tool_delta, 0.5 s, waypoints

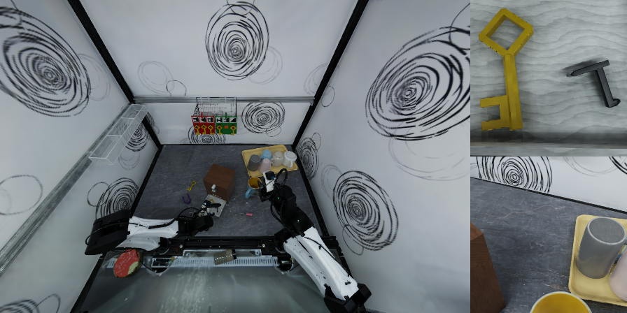R 136 631 363, -37 31 88, 92 0 39, 30. L -154 864 269, 24 77 59, 93 0 -38, 14. Camera 892, 1 77 64, 100 -1 0

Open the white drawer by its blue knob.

R500500500500500500500 L494499499500497501497
